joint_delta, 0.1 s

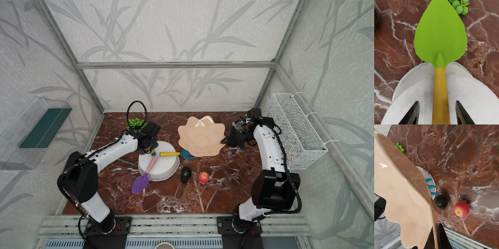R joints -8 89 85 -74 -40 16, 318 -237 224, 23 63 -75, -26 -70 -67, 4. L joints -31 99 73 -44 -21 -60, 365 153 116, 45 13 -88, 51 -85 14, 45. Camera -126 -63 886, 64 0 -76, 0 -100 0

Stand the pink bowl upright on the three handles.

R500500500500500500496 L502516505518489506499
